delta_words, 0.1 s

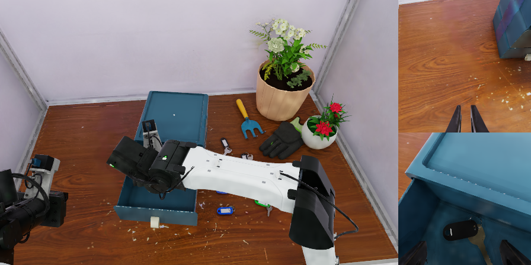R -111 586 395, -17 72 68, 97 -1 25, 77. L -327 586 299, 8 70 71, 99 0 -11, 13. Camera 776, 0 76 65, 100 0 0

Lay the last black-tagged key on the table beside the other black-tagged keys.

R down 9 away 3 tipaway 0 L right 0 tipaway 0 close 1
